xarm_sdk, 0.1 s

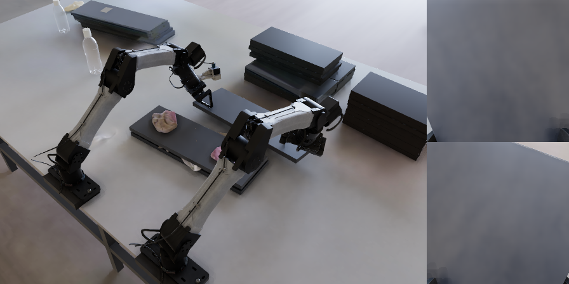R 552 -271 85, 36 32 -88, 39 -91 -17, 93. L 563 153 64, 31 -37 -87, -44 -87 22, 93. Camera -326 -648 937, 56 48 -67, 65 -76 0
right.set_servo_cartesian([552.1, -271.4, 84.7, -168.9, -26.5, 18.0])
right.set_gripper_position(834)
left.set_servo_cartesian([563.5, 153.1, 64.0, 166.0, -25.8, -20.4])
left.set_gripper_position(835)

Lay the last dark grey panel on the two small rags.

right.set_servo_cartesian([553.8, -240.3, 121.5, -164.0, -31.9, 20.3])
right.set_gripper_position(823)
left.set_servo_cartesian([560.7, 118.2, 115.4, 160.6, -32.3, -23.4])
left.set_gripper_position(827)
